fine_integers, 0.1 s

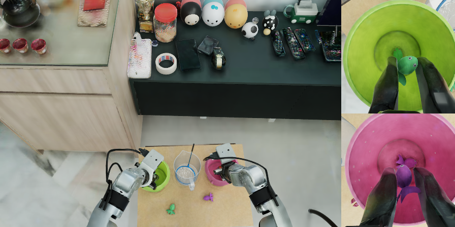R 371 -142 273, 43 13 -89, 28 -96 -1, 18. L 366 97 272, 33 -29 -90, -64 -77 1, 17. Camera 59 32 1295, 46 -1 -89, -5 -100 -2
37051,-14219,27330,-29592,-4128,-7069,1790,36584,9714,27220,27430,-9786,6205,1737

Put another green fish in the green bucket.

37692,-14191,25815,-29798,-4193,-6593,1219,37212,9766,25888,27694,-10206,5692,1178
